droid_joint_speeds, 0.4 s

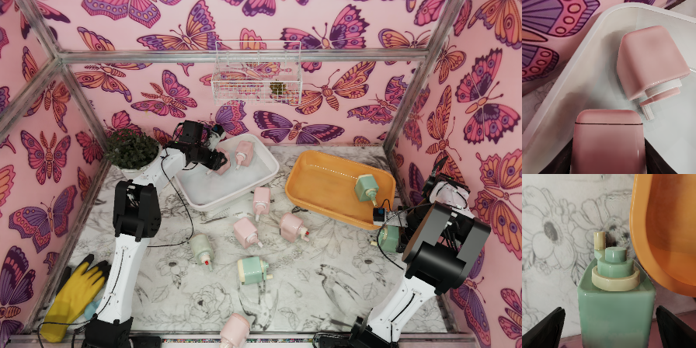R joints -33 110 81 -65 -6 -108, 292 -473 66, 3 14 -99, 96 -27 -1, 87. L joints -14 149 133 -34 17 16, 619 104 69, 54 -43 -73, -60 -80 2, 56. Camera -132 -60 879, 64 1 -77, 0 -100 -1

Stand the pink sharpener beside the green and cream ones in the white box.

[0.00, 0.00, -0.01, 0.00, 0.00, 0.00, 0.05, 0.00, 0.02, 0.04, -0.03, 0.00, 0.00, 0.84]
